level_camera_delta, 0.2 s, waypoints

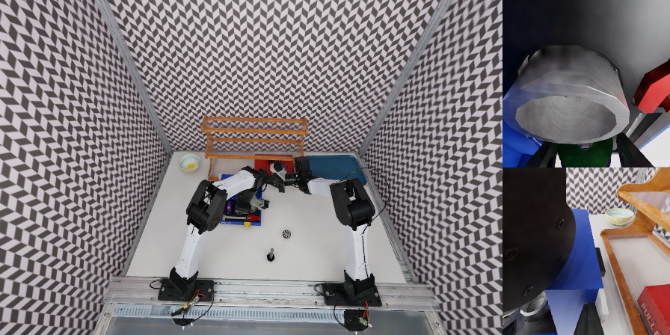R 57 787 575, -96 25 12, 13 1 99, 0. L -67 867 482, -32 95 3, -7 0 -100, 55. Camera 908, -1 77 64, 100 1 0

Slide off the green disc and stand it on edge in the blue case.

R500500500500500500500 L513459486490504489499
